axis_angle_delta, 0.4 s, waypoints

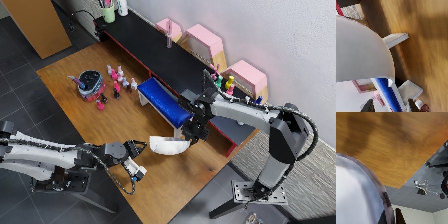R 151 -107 219, -31 23 -92, -41 -91 -9, 10. L 136 84 201, 56 -63 -54, -11 59 -80, 38. Camera -174 -31 965, 54 2 -84, 5 -100 1

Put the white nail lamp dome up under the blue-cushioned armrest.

right position: 0.2 0.1 0.2; rotation: 0.49 -0.87 -0.08 0.5; gripper: 0.0
left position: 0.2 1.3 -0.5; rotation: 0.66 -0.38 0.64 4.7; gripper: 3.8
